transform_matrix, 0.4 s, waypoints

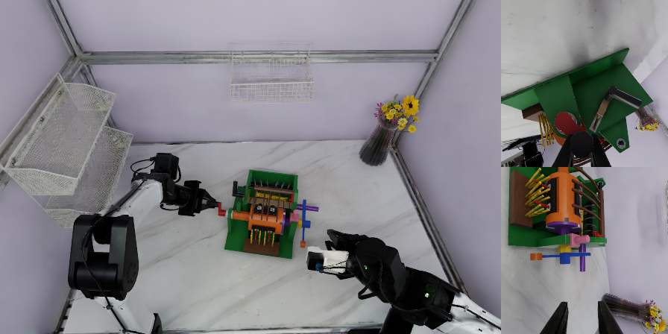R 207 -154 200, 80 34 -48, 55 -11 83, 26. L 373 168 117, 22 -67 -71, 89 -17 43, 16. Camera -116 60 878, 64 -2 -77, -2 -100 0
right matrix: -0.229 0.547 0.805 0.207 0.933 -0.113 0.342 -0.154 0.278 0.829 -0.485 0.200; gripper: 0.026
left matrix: 0.407 0.886 0.221 0.373 0.724 -0.166 -0.670 0.168 -0.557 0.433 -0.709 0.117; gripper: 0.016

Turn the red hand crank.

right matrix: -0.228 0.546 0.806 0.207 0.934 -0.111 0.340 -0.155 0.275 0.830 -0.485 0.200
left matrix: 0.408 0.882 0.235 0.385 0.735 -0.164 -0.658 0.165 -0.542 0.442 -0.715 0.103; gripper: 0.000
